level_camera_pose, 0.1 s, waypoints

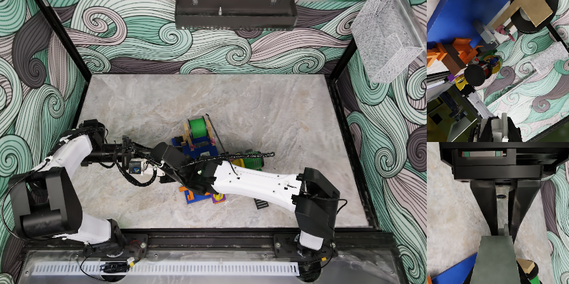R -159 698 322, -56 63 54, 6 -62 78, 28. L -188 713 346, 95 29 15, 7 -63 78, 14. Camera 890, 1 88 48, 100 -1 0
R460674331444563554506438578028 L453678336595529515507437578014

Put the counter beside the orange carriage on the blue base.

R460674331443562554507438578000 L453678336594530514508437577000
